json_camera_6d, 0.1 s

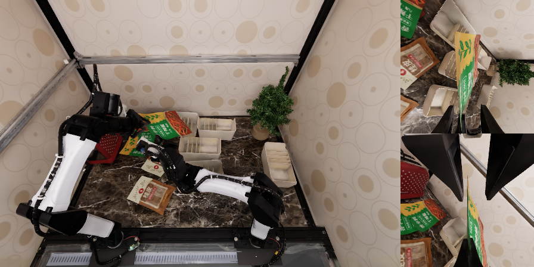R -176 17 717, -46 -67 58, 64 -70 -31, 1. L -223 -33 702, 44 -3 90, 64 -69 -34, 32. Camera 889, 0 -63 -78
{"right": {"position": [-0.176, 0.017, 0.717], "rotation": [-0.612, -0.227, -0.757, 0.641, -0.704, -0.307], "gripper": 0.001}, "left": {"position": [-0.223, -0.033, 0.702], "rotation": [-0.631, -0.722, 0.283, 0.640, -0.691, -0.336], "gripper": 0.032}}

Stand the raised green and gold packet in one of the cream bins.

{"right": {"position": [-0.147, 0.015, 0.708], "rotation": [-0.567, -0.282, -0.774, 0.718, -0.629, -0.298], "gripper": 0.000}, "left": {"position": [-0.240, -0.017, 0.684], "rotation": [-0.606, -0.731, 0.313, 0.646, -0.682, -0.342], "gripper": 0.032}}
